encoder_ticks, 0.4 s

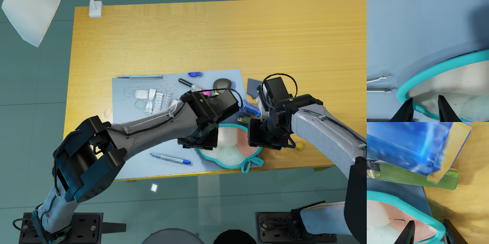R joints 16 89 48 -47 -5 23, 231 -224 20, 0 10 -100, -12 -99 -10, 39. L joints -57 125 97 -57 4 -51, 228 -57 18, -1 -8 -100, -11 -99 8, 33. Camera 2 0 839, 33 -1 -94, 0 -100 1
2230,3056,2598,1510,1996,2307,39,1401,3473,3147,1398,2091,1466,33

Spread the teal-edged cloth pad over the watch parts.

2229,3057,2598,1514,1991,2306,11,1403,3475,3147,1400,2096,1469,6
